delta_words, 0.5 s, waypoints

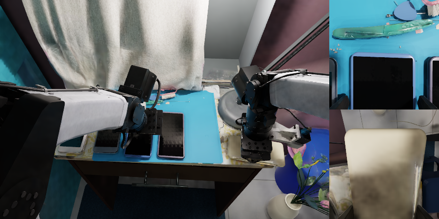R 229 565 281, 17 99 -1, -19 2 -98, 70. L -73 560 354, 3 90 43, 100 -1 -5, 83. Camera 581, -1 81 59, 100 1 0

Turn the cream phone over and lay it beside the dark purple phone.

R left 13 up 59 away 14 tipaway 12 ccw 2 tipleft 7 close 10 L right 11 up 56 away 9 tipaway 7 ccw 3 tipright 10 close 1
